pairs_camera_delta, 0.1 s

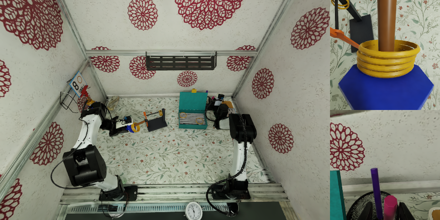R 361 -82 1045, -8 -75 65, 99 3 16, 32. L -230 114 802, 56 32 77, 18 86 -49, 19. Camera 885, 0 -64 -77

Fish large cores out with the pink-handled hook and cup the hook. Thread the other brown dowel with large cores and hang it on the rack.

R: position x=+1 y=+2 z=-36 rotation rx=-0.3 ry=+0.2 rz=-0.1 grip=+1 | L: grip=-19
